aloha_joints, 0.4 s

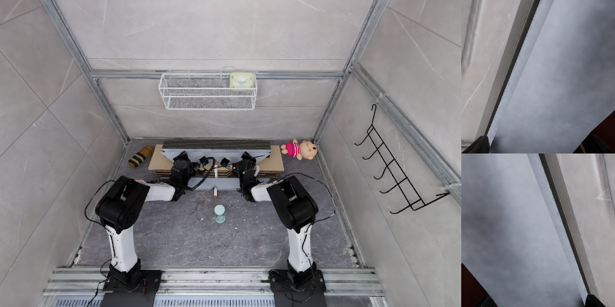R joints 29 115 56 42 26 -59, 498 -122 117, 96 2 -27, 25 -38 89, 70. L joints -25 113 54 42 -24 60, 503 153 117, 96 1 -28, -25 -39 -89, 72. Camera -125 -53 888, 65 -1 -76, 0 -100 0
[-0.428, 1.971, 0.951, 0.725, -0.421, 1.052, 0.80, 0.503, 2.011, 0.985, 0.733, 0.454, -1.036, 0.78]

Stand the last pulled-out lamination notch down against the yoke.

[-0.426, 1.999, 0.989, 0.751, -0.409, 1.053, 0.76, 0.490, 2.040, 1.029, 0.749, 0.473, -1.019, 0.76]
